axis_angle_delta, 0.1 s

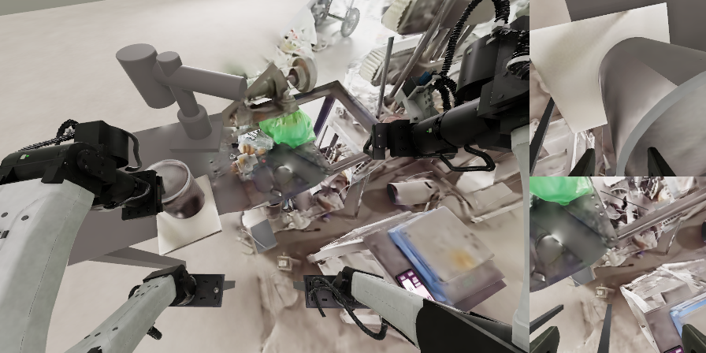R 279 -277 305, 48 -2 -88, -1 -100 3, 94. L 201 273 180, 23 4 -97, 95 20 24, 39. Camera 25 0 599, 52 0 -86, 1 -100 0

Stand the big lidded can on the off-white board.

right position: 0.0 0.0 0.0
left position: -1.0 1.2 4.5; rotation: 0.92 0.36 -0.13 0.2; gripper: 5.5
